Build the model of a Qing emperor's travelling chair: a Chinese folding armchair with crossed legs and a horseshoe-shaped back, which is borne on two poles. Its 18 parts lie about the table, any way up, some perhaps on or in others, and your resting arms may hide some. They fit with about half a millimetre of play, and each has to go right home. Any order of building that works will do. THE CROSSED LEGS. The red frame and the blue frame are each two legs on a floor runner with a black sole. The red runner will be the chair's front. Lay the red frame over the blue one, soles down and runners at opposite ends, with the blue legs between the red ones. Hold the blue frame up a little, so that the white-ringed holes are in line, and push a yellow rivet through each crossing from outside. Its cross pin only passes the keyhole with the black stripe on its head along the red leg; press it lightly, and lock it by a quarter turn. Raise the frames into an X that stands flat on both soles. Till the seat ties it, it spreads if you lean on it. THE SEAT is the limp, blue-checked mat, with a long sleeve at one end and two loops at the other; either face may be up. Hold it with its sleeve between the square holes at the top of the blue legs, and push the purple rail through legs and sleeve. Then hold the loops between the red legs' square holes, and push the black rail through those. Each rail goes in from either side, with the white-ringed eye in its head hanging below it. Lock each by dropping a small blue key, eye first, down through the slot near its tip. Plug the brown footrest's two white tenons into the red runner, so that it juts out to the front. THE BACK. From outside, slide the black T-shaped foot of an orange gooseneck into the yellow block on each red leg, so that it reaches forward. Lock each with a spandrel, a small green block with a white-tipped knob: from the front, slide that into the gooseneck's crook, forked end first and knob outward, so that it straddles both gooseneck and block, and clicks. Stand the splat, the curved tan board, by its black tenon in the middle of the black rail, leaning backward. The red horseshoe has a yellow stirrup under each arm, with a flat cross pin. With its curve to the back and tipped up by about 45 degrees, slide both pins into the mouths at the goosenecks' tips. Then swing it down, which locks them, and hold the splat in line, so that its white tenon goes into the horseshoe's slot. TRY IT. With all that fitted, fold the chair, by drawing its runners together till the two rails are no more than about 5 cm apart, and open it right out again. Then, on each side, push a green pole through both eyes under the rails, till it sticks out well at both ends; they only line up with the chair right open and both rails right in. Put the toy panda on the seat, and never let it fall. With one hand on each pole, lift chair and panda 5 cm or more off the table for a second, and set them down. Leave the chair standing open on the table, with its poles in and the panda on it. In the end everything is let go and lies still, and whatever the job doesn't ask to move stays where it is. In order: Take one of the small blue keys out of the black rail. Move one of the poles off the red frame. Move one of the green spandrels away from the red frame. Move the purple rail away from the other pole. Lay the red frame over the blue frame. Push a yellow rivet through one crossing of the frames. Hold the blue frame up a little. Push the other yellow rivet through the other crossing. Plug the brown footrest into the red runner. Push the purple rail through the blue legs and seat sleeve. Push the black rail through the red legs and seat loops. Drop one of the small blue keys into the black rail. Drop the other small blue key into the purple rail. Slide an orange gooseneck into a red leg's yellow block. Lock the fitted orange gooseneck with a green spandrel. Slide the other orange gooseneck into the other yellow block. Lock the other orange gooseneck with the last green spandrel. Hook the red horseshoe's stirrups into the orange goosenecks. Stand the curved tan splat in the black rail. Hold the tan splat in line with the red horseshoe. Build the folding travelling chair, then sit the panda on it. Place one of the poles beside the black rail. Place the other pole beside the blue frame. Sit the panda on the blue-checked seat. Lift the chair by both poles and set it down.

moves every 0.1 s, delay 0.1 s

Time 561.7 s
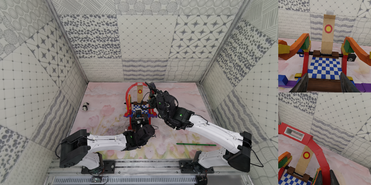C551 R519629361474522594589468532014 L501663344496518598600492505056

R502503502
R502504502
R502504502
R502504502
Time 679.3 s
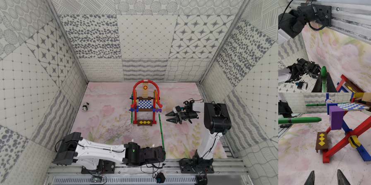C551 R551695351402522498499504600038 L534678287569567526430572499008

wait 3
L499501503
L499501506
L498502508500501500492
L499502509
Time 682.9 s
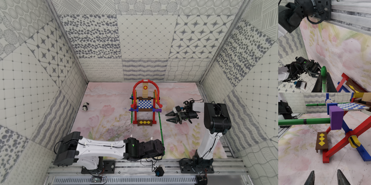C551 R551695351402522498499504600038 L534678293569568526430572500008

L502500505
L502500505
L502500506
L501500506
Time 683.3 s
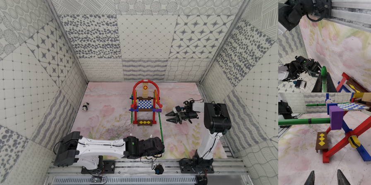C551 R551695351402522498499504600038 L534678295569567526430572500008

L501501507500499500492
L501501504
L501501503
L501501502
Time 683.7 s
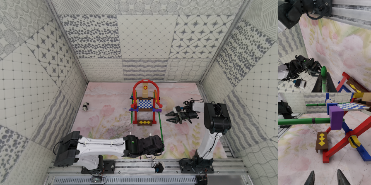C551 R551695351402522498499504600038 L534678297569567525430572499008

L501501502
L501501502
L501501502
L501501502
L501501502
L501501502
L501501502
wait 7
L500500501500501501492
L500500503
L501500504500502501492
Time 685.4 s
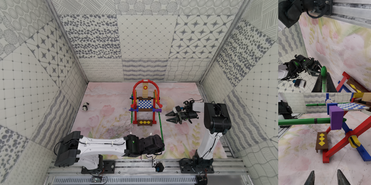C551 R551695351402522498499504600038 L534678298569567526431572499008

L500500504500503500492
L500500506500503500492
L500500507500503500492
L501500508500503500492
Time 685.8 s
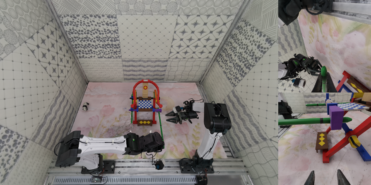C551 R551695351402522498499504600038 L534678300569568526430572499008

L501500509
L501500509
L501500509
L501500509
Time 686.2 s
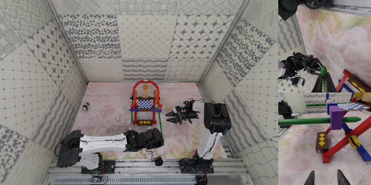C551 R551695351402522498499504600038 L534678304569568526430571499008

L502500510
L502500510
L502500509
L501500509
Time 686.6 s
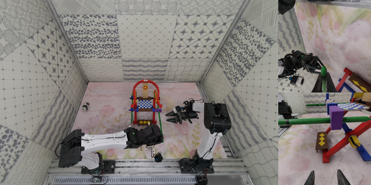C551 R551695351402522498499504600038 L534678309569568526430571499008

L501500509
L501500508
L502500507
L502500505
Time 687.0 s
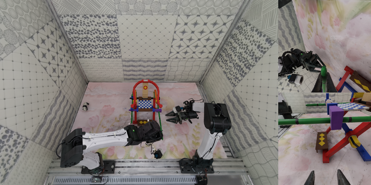C551 R551695351402522498499504600038 L534678312569568526430571499008

L501500505500501500492
L501500505
L500500506500500500492
L500501504
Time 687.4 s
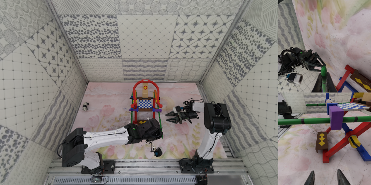C551 R551695351402522498499504600038 L534678315569568526430571498008

hold
hold
hold
L500501502
L500501503
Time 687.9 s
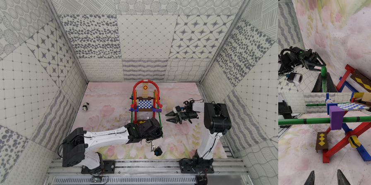C551 R551695351402522498499504600038 L534678315569568526430571498008

L500500503500502500492
L501500503
L501500503
L501500504
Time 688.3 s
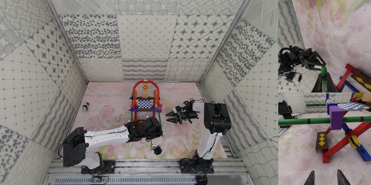C551 R551695351402522498499504600038 L534678317569568526430571499008

L501500504
L501500504
L501500504
L501500505
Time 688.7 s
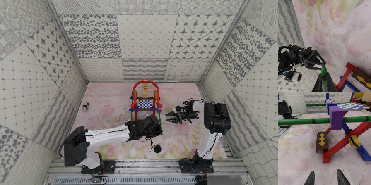C551 R551695351402522498499504600038 L534679319569568526430571499008

L501500507
L501500506
L501500505
L501500505
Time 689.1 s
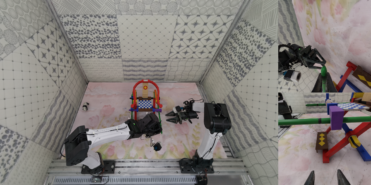C551 R551695351402522498499504600038 L534679322569568526430571499008

L501500505500500500492
L500500505
L500500503
L500500503
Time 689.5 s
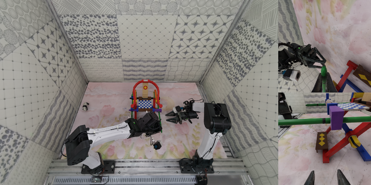C551 R551695351402522498499504600038 L534679323569568526430571499008

hold
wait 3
L501500502
L501500504
L501500505500501500492
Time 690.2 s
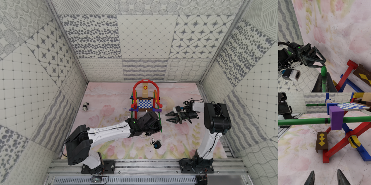C551 R551695351402522498499504600038 L534679324569568526430571499008

L501500506
L501500508
L501500509
L501500510
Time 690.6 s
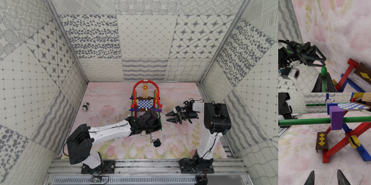C551 R551695351402522498499504600038 L534679327569568526430571499008

L500501511
L500500511
L500501511
L500501510
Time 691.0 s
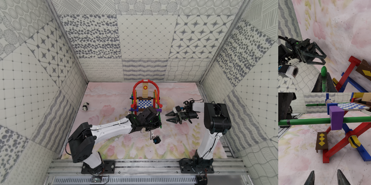C551 R551695351402522498499504600038 L534679331569568526430571499008

L500501510
L500501509
L500500508
L500501506
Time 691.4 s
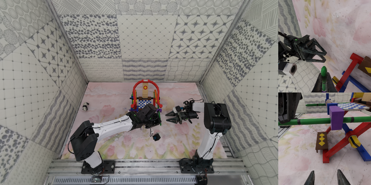C551 R551695351402522498499504600038 L534679335569568526430572499008

L500500506
L500500506
L500500506499500500492
L500500503
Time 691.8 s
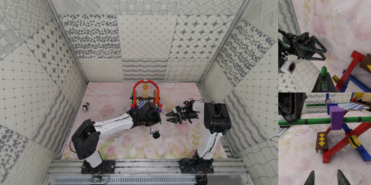C551 R551695351402522498499504600038 L534679338569568526430572499008

hold
hold
hold
L500500499500500501516
L500501499500500501516
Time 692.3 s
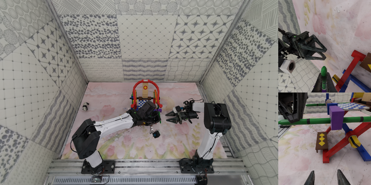C551 R551695351402522498499504600038 L534679339569568526430572499009

L500501500500500500513
L499502499
L499502499
L500503498
L492495495
L484487492
L477479489
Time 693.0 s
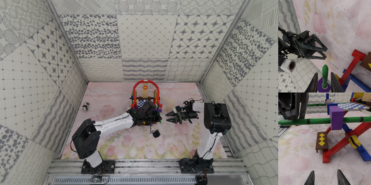C551 R551695351402522498499504600038 L534678339569568526430572499023

L472472487
L472457486499500500540
L472448484497500500540
L466444484494496500526
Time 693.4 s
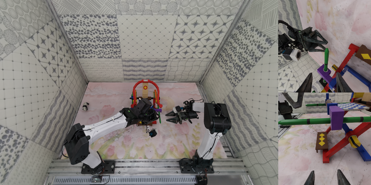C551 R551695351402522498499504600038 L528671338569567528431572497042

L458443483492491498506
L450466482489485499500
L448487482486481499500
L462502486488486500500
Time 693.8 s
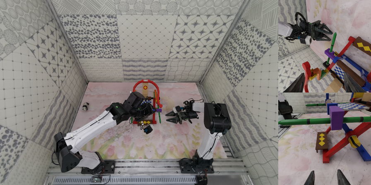C551 R551695351402522498499504600038 L516651335568566532434574487068

L462511490488483500500
L460513492488481500500
L453512492488477498500
L451507492488476496500
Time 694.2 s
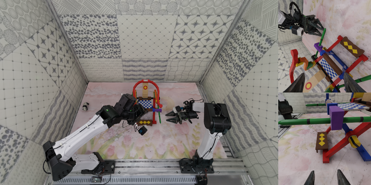C551 R551695351402522498499504600038 L505653332562569536438572468068

L451507492489475495500
L452509492488475495500
L452512491488475495500
L453511491488475495500
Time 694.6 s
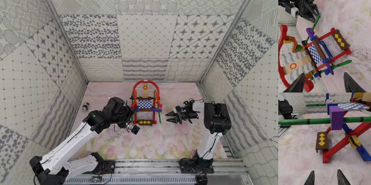C551 R551695351402522498499504600038 L492654331557570543451571450068

L453512491488475494500
L454512490488476494500
L455513490489477493500
L457512488489478492500
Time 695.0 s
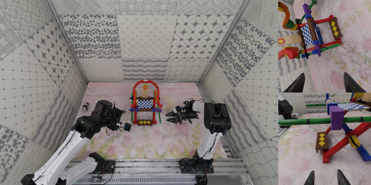C551 R551695351402522498499504600038 L474656331547571552475567431068

L460513488489479490500
L462513488489480489500
L465514490490481489500
L467515493491482488500
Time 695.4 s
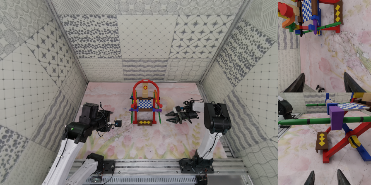C551 R551695351402522498499504600038 L458658331537572558501562422068

L470516497491483488500
L472517501492484488500
L474518506493485488500
L475520511493485488500
